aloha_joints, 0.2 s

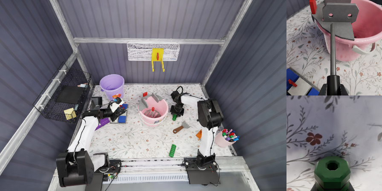R joints 16 117 79 -52 1 36, 357 -212 19, 0 -1 -100, -37 -93 1, 30. L joints 3 67 49 -35 50 44, 286 193 213, 43 -74 -51, -86 -51 2, 16. Camera -141 71 878, 64 -2 -76, -2 -100 1
[0.052, 1.163, 0.858, -0.606, 0.881, 0.767, 0.17, 0.272, 2.047, 1.373, -0.906, 0.016, 0.628, 0.32]

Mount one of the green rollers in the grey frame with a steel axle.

[0.055, 1.172, 0.842, -0.561, 0.878, 0.776, 0.00, 0.276, 1.988, 1.434, -0.999, 0.013, 0.635, 0.00]
